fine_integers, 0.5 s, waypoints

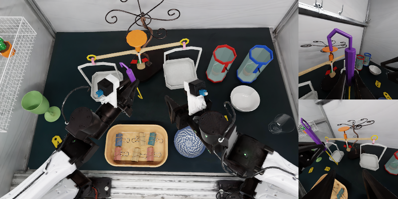R 258 -43 312, 83 49 -27, 46 -87 -17, 60. L 296 90 333, 80 -59 7, -60 -80 6, 14. Camera 9 0 876, 39 7 -92, 2 -100 -7
25842,-4258,31212,-21754,-3966,-15786,5985,29554,9022,33308,17793,-5312,18772,1421

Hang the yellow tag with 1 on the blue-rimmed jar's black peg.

24814,-9401,28218,-23122,377,-15215,6038,31250,16999,35257,19912,-2192,19595,0
